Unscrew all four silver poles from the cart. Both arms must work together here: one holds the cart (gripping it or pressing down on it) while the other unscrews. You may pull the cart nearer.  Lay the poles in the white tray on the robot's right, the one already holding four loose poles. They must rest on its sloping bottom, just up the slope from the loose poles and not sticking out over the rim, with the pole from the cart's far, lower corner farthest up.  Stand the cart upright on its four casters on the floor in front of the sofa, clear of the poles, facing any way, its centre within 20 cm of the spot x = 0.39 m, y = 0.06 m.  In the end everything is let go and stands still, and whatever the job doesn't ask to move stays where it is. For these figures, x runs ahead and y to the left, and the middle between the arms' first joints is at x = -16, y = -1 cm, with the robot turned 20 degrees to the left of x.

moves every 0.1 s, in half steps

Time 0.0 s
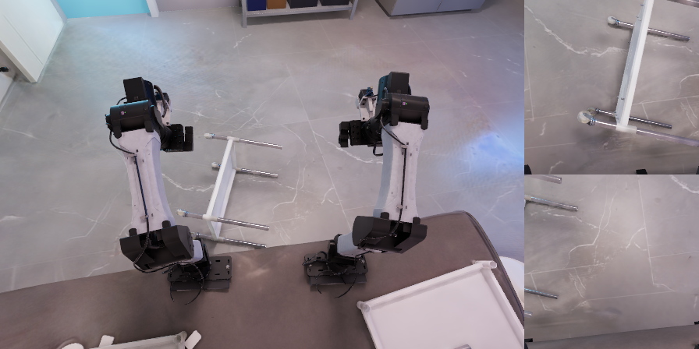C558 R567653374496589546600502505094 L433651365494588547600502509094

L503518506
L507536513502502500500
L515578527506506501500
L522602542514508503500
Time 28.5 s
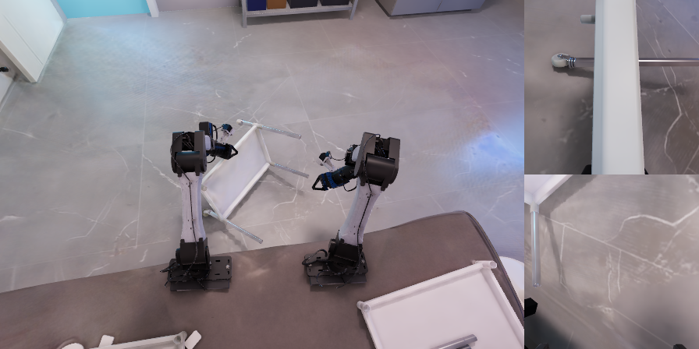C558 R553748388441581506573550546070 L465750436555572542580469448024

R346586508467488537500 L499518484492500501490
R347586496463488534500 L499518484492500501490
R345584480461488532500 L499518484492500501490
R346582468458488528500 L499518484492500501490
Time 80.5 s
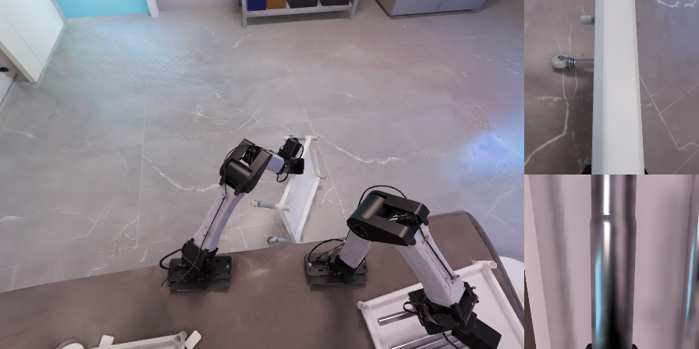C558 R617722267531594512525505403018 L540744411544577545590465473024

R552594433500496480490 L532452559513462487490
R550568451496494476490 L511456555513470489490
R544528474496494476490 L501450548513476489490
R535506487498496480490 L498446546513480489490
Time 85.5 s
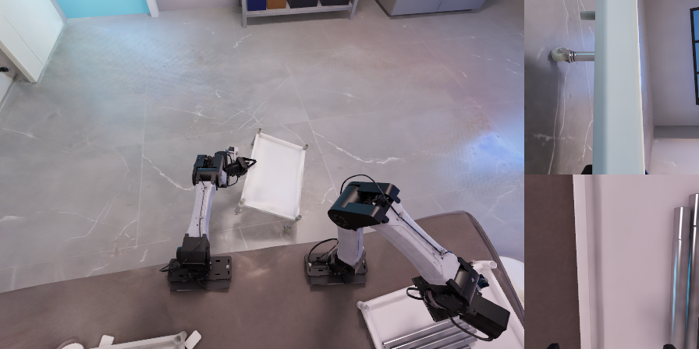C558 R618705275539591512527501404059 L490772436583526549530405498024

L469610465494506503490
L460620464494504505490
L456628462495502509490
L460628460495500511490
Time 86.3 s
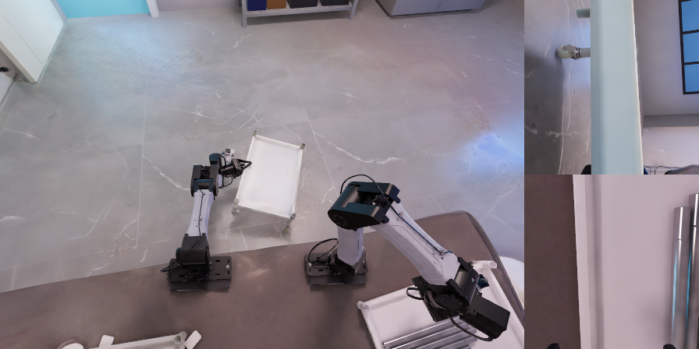C558 R618705275539591512527501404059 L485779438587520544524403496024

L483604451494494517490
L483602451493494515540
L483602451493494515540
L485596451491494513540
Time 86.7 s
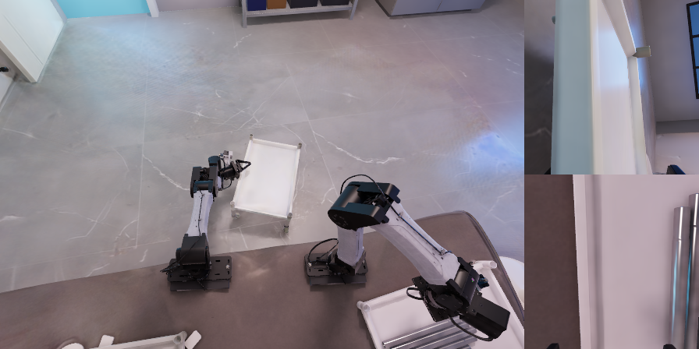C558 R618705275539591512527501404059 L481785437584524549531405494064

L500570454486500503516
L511532471488504499510
L510514483490504497500
L513512485487504495500
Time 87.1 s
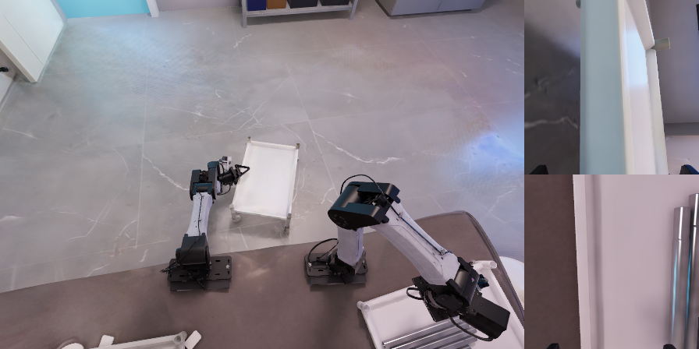C558 R618705275539591512527501404059 L480790434583527549534406495076

L511510485487504495500
L511508487489502495500
L492506479491502495500
L473502470494502497500
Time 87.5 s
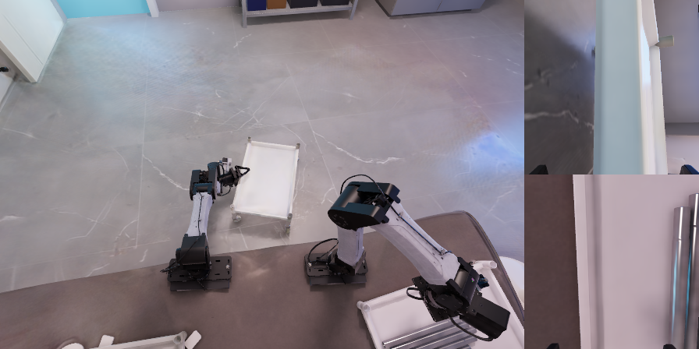C558 R618705275539591512527501404059 L480793431583528548532405500076

L442480459
L414444462
L411374492516502500500
L418320522524500504500
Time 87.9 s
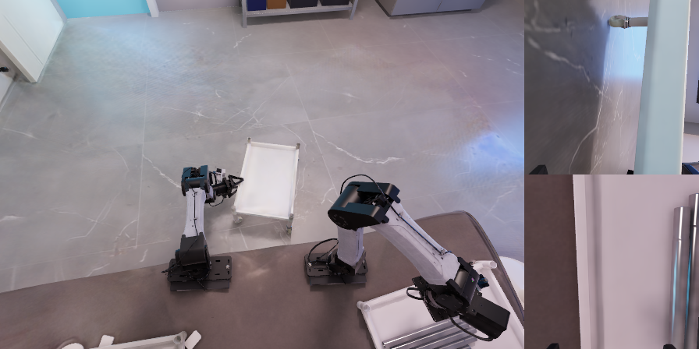C558 R618705275539591512527501404059 L471791418584532544530405512076

L443320537528502503500
L464346540529504505500
L479406528522504504500
L485454511512502501500
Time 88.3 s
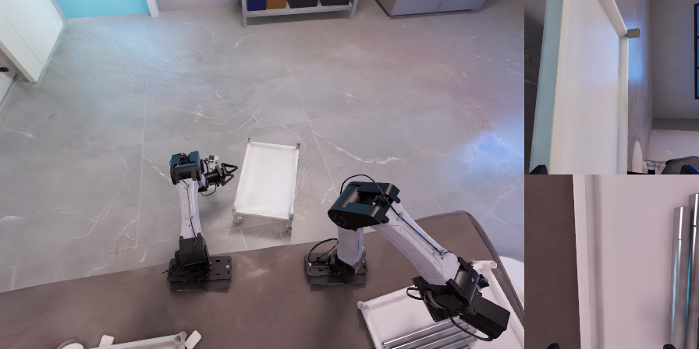C558 R618705275539591512527501404059 L467772422584529546531405502076

L489476509508502501500
L487476513508500501500
L487474515508500501500
L488474517510500501500
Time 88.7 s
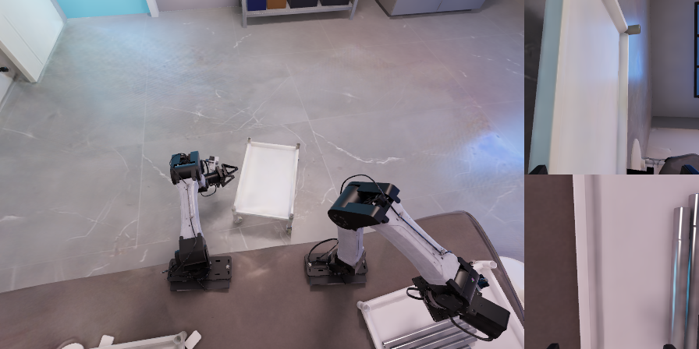C558 R618705275539591512527501404059 L467773421585529545531405503076

L488474517508500501500
L488474517508498501500
L490476517508498501500
L493480515506500501500
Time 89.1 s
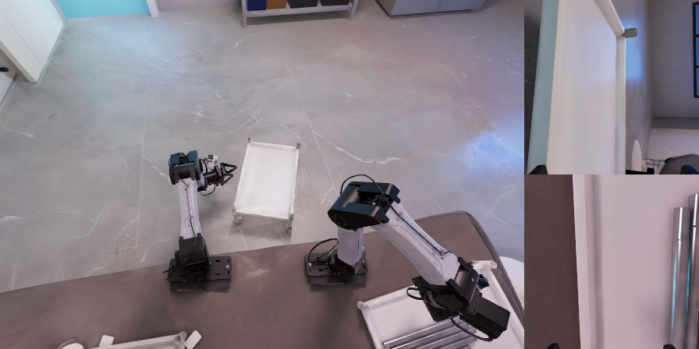C558 R618705275539591512527501404059 L466770422584528546531405501076

L497488508
L498496504
hold
hold
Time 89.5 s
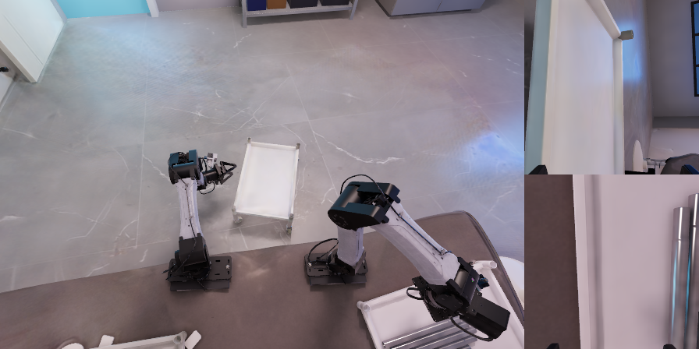C558 R618705275539591512527501404059 L465769423584527546531405499076

hold
hold
hold
hold
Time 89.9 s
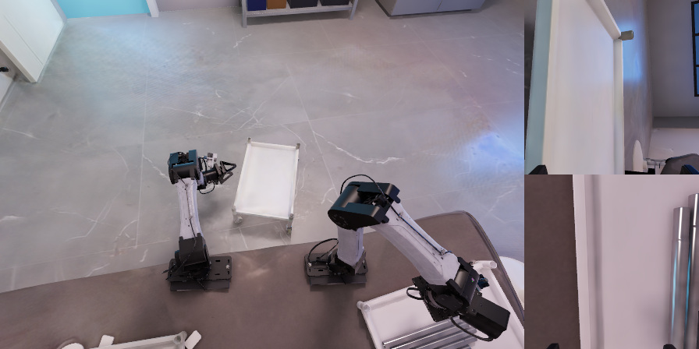C558 R618705275539591512527501404059 L465769423584527546531405499076

hold
hold
hold
hold
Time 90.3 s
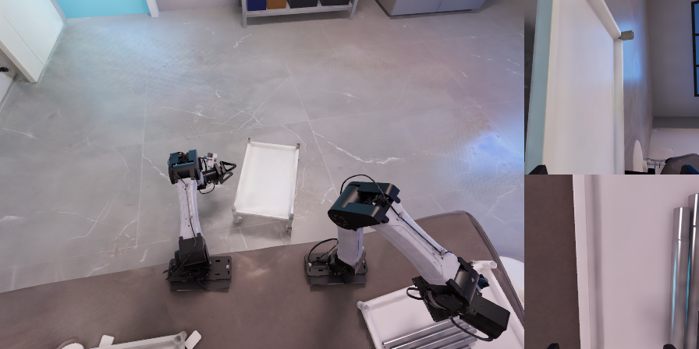C558 R618705275539591512527501404059 L465769423584527546531405499076

hold
hold
hold
hold
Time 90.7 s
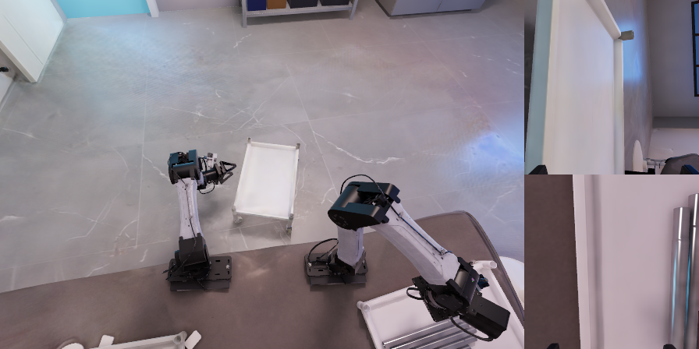C558 R618705275539591512527501404059 L465769423584527546531405499076

hold
hold
hold
hold
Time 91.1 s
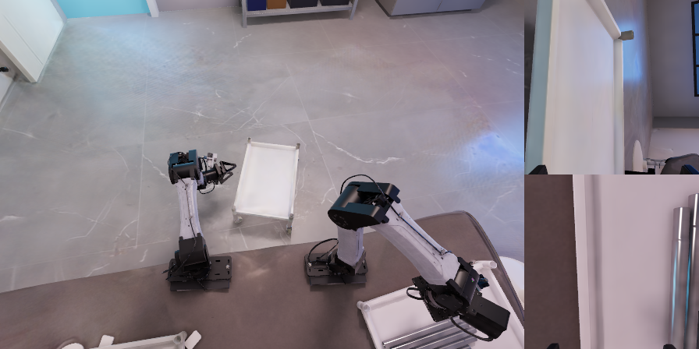C558 R618705275539591512527501404059 L465769423584527546531405499076

done
